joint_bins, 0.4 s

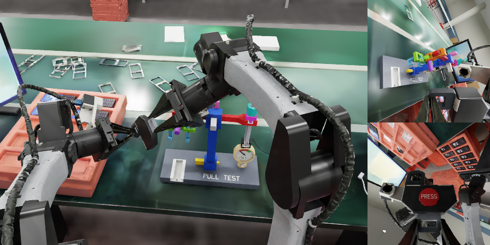R joints 25 95 95 -70 -52 78, 260 68 283, -15 80 -58, -72 -49 -49, 30. L joints 17 56 33 -10 59 -32, 286 138 222, 67 -69 -28, -19 -51 84, 5. Camera -262 -45 730, 76 8 -64, 10 -99 0

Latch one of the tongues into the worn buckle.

128 131 125 128 136 128 0 127 126 132 132 136 130 49
